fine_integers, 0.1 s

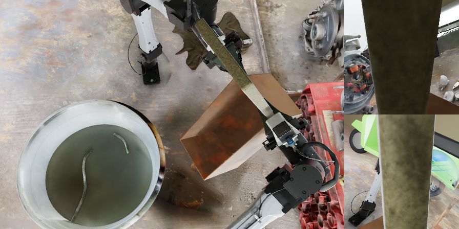R 234 -68 534, -41 91 8, 83 33 45, 19. L 204 22 524, 33 -94 7, -83 -32 -45, 19. Camera -13 -329 1199, 6 38 -92, 99 -15 0
23365,-6815,53377,-5458,-15393,-12779,1872,20365,2164,52388,12131,-13765,18201,1872

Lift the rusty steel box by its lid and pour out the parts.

24514,-6267,52088,-5882,-15147,-12351,0,20485,2936,51900,12221,-13495,17826,0
